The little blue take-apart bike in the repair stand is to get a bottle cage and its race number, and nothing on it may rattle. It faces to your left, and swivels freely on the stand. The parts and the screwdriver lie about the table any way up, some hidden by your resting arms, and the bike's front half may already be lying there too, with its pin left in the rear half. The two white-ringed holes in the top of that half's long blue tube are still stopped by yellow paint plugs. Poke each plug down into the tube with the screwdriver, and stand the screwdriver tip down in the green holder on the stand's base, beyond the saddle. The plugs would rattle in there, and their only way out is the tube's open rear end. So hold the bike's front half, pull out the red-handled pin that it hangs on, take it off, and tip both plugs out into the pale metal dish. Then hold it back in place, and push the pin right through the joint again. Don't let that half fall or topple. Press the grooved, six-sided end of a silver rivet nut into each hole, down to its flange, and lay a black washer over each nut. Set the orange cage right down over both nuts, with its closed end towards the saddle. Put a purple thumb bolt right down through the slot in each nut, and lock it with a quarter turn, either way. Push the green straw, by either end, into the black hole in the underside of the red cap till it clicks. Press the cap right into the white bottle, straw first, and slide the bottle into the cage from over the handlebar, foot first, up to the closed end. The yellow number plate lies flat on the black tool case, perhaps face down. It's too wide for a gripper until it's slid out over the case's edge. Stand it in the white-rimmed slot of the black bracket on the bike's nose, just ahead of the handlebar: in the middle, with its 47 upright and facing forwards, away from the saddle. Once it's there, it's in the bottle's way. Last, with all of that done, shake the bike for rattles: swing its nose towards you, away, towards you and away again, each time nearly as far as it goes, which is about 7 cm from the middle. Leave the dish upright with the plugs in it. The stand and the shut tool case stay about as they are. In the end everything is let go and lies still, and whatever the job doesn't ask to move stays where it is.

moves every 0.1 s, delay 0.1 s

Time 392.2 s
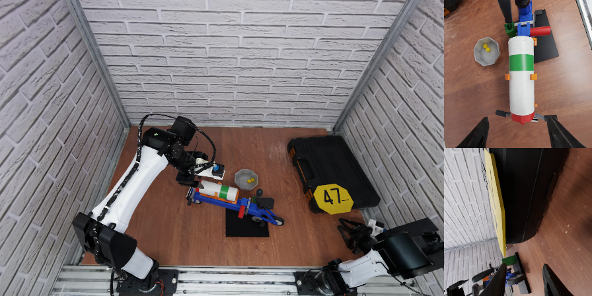C551 R614706326459536584513593466039 L488662346545589509473523407061

R497491504507503502500
R496493503505503502500
R495494502504502502500
R495496501503502502500
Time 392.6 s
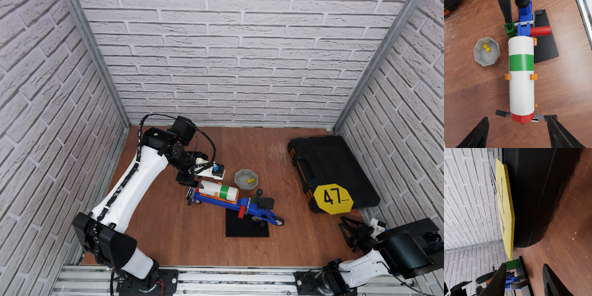C551 R614704327462531587511595471039 L488662346545589509473523407061

R497496501
R498498501
hold
hold
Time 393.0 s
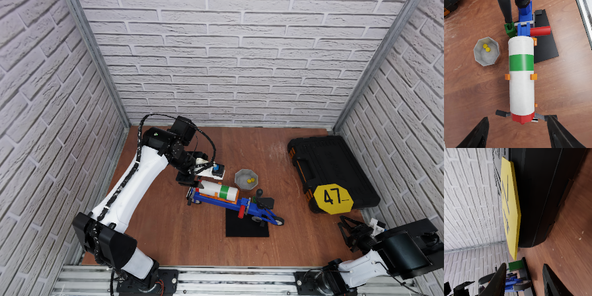C551 R614703327463529588511596473039 L488662346545589509473523407061

hold
hold
R495501509
R491501518500498500500
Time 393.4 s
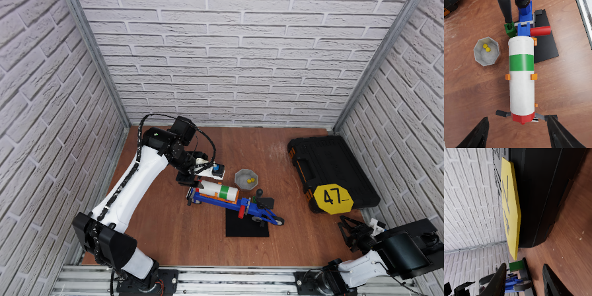C551 R614704328463529588509596472039 L488662346545589509473523407061

R491501522
R499501522
R504501520
R504500520
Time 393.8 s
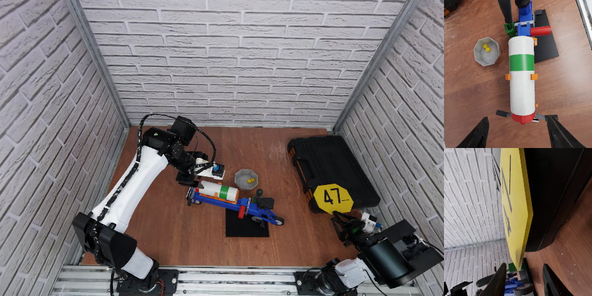C551 R609704333460530587511595472039 L488662346545589509473523407061

R506493515501502500479
R508488511501502499479
R510484508501502498472
R507481507501501498482
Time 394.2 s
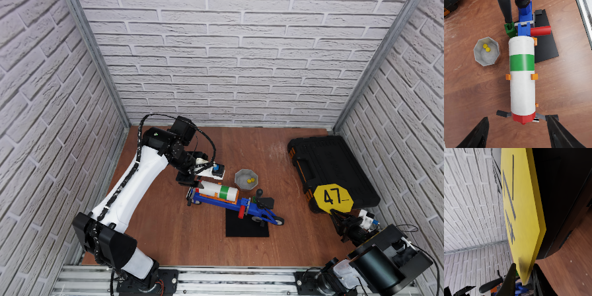C551 R608702336460528587508596472007 L488662346545589509473523407061

R506480507501500497494
R506486505497501498500
R505488504495501498500
R505485504495502498500
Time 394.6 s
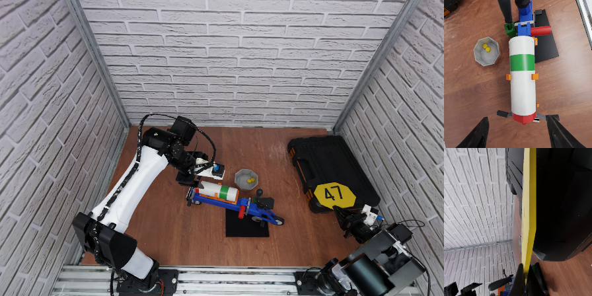C551 R608695337460525588508597476003 L488662346545589509473523407061

R505488504496501497500
R505492504498501497498
R506497503498500498498
R506498503499500497498
